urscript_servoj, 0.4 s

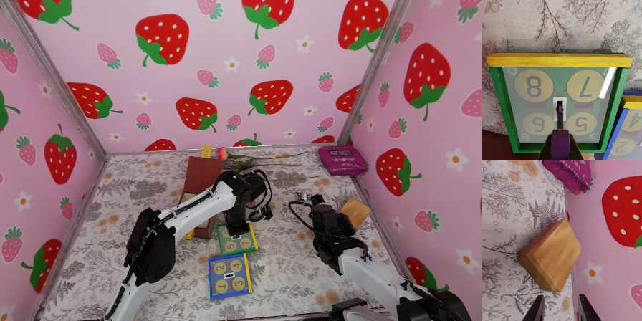R joints 9 66 23 0 47 -27, 282 -383 106, 60 -64 -47, -7 -63 78, 31. L joints -50 132 119 -78 0 32, 288 -32 73, -1 2 -100, -99 -14 1, 12. Camera -75 -23 810, 68 -5 -73, -7 -100 0
servoj([0.1629, 1.1489, 0.3966, -0.0074, 0.8237, -0.4713]) # right
rq_move(168) # right
servoj([-0.8725, 2.3118, 2.0722, -1.3574, -0.0033, 0.5613]) # left
rq_move(223) # left

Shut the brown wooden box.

servoj([0.1600, 1.1499, 0.3923, -0.0072, 0.8255, -0.4691]) # right
rq_move(167) # right
servoj([-0.8732, 2.3066, 2.0715, -1.3585, -0.0036, 0.5587]) # left
rq_move(255) # left
